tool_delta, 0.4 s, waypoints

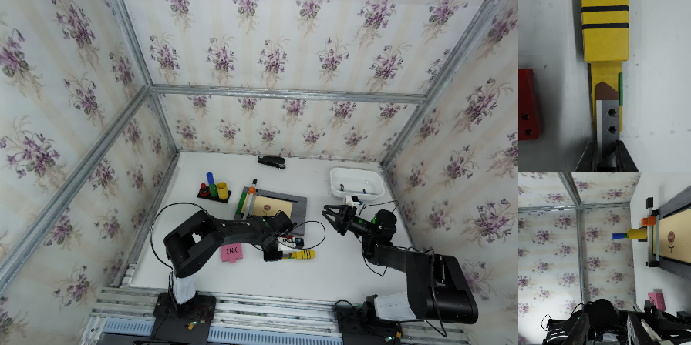R 252 698 417, -86 3 51, 0 100 -6, 32. L 85 869 323, 33 94 -1, 1 -2 -100, 18. Camera 889, 1 76 65, 100 -1 0

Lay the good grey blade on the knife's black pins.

R500500500500500500501 L497500502500499500514
